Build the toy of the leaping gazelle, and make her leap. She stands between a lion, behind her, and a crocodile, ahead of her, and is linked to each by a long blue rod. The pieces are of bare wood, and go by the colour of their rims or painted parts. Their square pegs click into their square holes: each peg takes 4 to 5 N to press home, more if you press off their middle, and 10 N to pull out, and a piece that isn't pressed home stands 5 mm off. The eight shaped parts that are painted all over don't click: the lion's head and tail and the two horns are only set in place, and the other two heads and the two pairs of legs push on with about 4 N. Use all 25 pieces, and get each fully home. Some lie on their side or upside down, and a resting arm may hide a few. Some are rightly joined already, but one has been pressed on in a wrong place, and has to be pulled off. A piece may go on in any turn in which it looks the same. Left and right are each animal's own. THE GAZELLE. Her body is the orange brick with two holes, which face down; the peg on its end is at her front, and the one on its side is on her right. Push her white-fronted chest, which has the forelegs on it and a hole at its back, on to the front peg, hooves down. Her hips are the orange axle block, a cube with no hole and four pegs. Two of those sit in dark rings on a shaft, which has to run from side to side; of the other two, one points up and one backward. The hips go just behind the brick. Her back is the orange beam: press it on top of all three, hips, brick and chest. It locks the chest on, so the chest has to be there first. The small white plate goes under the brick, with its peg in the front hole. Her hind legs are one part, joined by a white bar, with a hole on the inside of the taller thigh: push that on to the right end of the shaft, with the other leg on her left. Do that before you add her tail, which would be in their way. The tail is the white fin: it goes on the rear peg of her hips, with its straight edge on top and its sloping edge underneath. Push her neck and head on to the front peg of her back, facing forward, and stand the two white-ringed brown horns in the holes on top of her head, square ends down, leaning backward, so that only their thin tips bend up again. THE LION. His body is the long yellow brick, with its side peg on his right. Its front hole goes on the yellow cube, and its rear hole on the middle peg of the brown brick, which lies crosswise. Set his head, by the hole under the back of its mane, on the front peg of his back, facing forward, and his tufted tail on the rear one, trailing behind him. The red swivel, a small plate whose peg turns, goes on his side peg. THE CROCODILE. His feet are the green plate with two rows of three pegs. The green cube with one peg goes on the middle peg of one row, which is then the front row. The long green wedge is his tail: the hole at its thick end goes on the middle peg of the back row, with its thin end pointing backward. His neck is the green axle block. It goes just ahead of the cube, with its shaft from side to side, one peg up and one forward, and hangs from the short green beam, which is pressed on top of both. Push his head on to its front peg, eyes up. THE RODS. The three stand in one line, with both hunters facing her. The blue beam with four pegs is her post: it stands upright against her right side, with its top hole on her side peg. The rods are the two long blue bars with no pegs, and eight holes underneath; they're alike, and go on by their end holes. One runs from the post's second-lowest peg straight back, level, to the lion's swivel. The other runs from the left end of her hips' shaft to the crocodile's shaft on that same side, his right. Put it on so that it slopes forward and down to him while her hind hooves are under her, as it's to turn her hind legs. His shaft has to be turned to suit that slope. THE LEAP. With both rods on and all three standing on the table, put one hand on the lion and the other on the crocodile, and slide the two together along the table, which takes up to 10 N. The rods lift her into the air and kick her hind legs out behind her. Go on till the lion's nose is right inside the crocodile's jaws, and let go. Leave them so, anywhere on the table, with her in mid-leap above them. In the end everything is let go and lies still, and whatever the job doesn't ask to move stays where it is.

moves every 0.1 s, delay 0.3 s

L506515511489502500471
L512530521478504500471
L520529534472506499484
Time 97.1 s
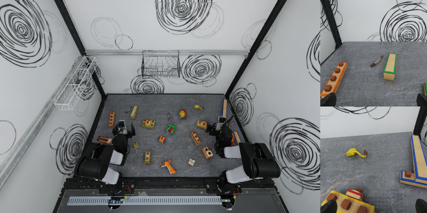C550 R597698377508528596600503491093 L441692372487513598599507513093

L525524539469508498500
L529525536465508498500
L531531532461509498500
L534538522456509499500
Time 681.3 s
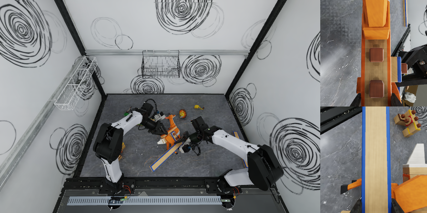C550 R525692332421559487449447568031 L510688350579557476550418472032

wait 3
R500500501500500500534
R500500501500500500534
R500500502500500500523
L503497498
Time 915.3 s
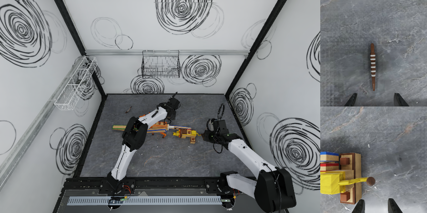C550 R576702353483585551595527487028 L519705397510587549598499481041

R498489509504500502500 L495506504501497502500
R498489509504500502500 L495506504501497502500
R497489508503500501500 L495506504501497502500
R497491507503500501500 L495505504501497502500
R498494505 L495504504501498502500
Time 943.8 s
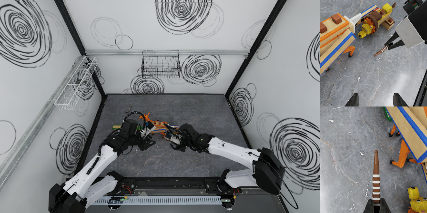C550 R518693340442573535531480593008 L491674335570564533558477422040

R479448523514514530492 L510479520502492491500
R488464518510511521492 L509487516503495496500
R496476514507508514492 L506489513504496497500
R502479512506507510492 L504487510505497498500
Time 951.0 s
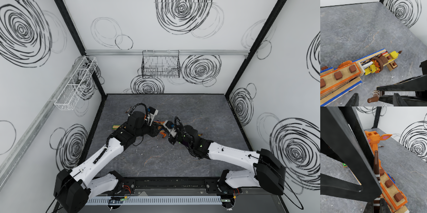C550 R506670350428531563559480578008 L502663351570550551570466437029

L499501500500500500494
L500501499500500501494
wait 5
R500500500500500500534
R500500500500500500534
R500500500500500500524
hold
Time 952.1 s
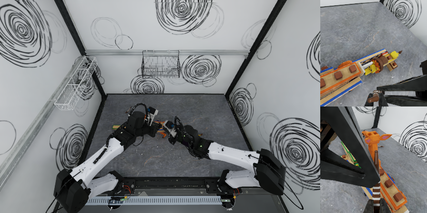C550 R506670350428531563559480578017 L502663351570550551570466437007

hold
hold
R506500495499500499500 L499499500
R511500490498501498500 L499499501
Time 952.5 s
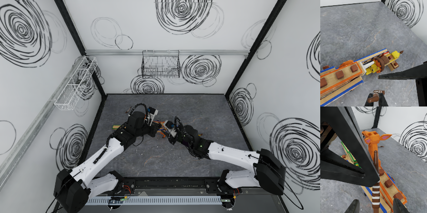C550 R506670350428531563559480578040 L502664351569550552571466438007

R515499487493500500500 L496502501499499501494
R516500486488500502500 L495504501498498502494
R508501493476500507500 L489500507496493509494
R499504500465500512500 L484494514495487516494
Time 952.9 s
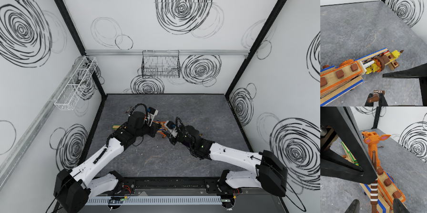C550 R508668348428530563560480578040 L502664351569551551571466438007

R492500512456501515500 L479478523496483521494
R487492518451502519500 L475467525498480525494
R487490521449502519500 L468464523499479527494
R490492520449503519500 L464467520499478529494
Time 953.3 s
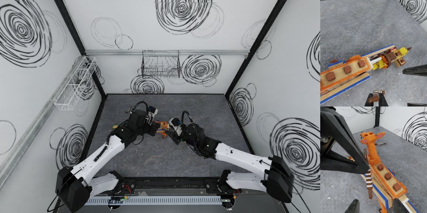C550 R511666349426534559562500578040 L500664353561559553578471444007

R494494518455503516500 L459477517500478532494
R497494518462503513500 L456484517502477534494
R498497510476501508500 L454495514503477536494
R497500504487500503500 L454499514504477538494
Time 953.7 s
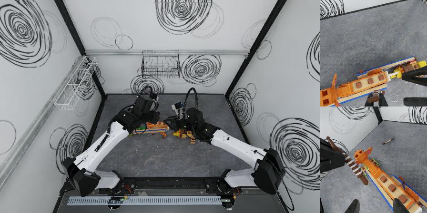C550 R509659361421539547561549562040 L495647364532568566592494461007

R496504498493498501500 L461500512505481534494
R496504498495498500500 L468498511506484531494
R496503498496498500500 L478500508506489521494
R496503499496499499500 L487502506505493513494
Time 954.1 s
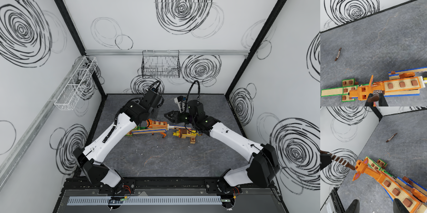C550 R510657365419540543559563551040 L486646369497570572594526479007

R496503499497499499500 L491506503503495507494
R496503499497499499500 L492513501501497505494
R496503500497499499500 L494510501501497504494
R497503500497499499500 L495503501502498502494
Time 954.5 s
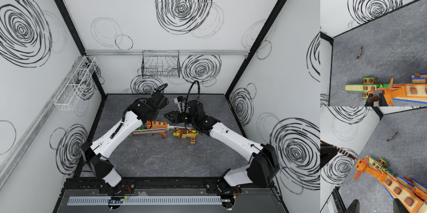C550 R510657364419540543558563551040 L483647371482565573590541486007

R497503500497499499500 L496494502504498501494
R496502500497499499500 L496494502503498501494
R496503500497499499500 L495494501503498501494
R496503500497499499500 L495495501503498501494
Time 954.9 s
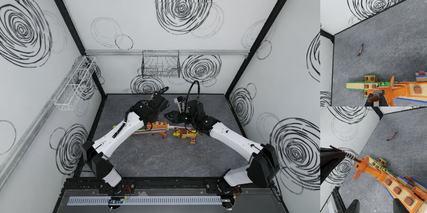C550 R510657364419540543558563551040 L482652371479566572589543486007

R496502500497499499500 L495495501503498501494
R496502500497499499500 L495495501503498501494
R496502500497499499500 L495495500502498501494
R496502500 L495495500502498501494
R496503500 L496496500
R497503500 L496496500
R498503499 L496496500
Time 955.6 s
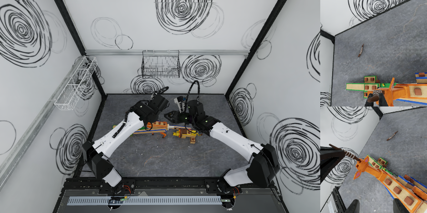C550 R510657364419541542558563551040 L482651371479565573589543487007

R499501498 L496496500
R498501498 L496496500
R498500499 L496496500
L497497500
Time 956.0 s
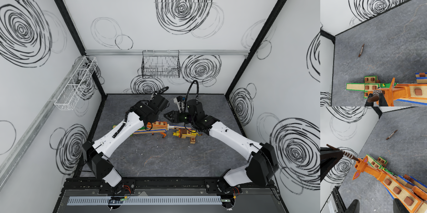C550 R510658365419542542559564550040 L482651371479565573589544487007

L498497499
L498498499
L498498499
L498498499
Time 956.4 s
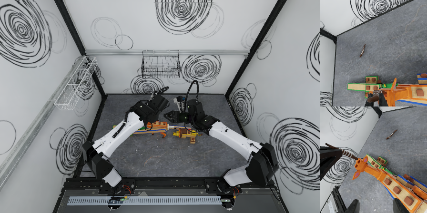C550 R510658365419542542559564550040 L481651371478564573589544488007

L498498499
L498498499
L499498499
hold
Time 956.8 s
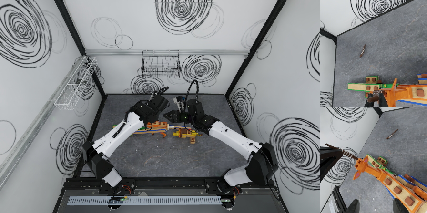C550 R509658365419542541558564550040 L481651371478564573589545488007

hold
hold
hold
L499502498502499500494
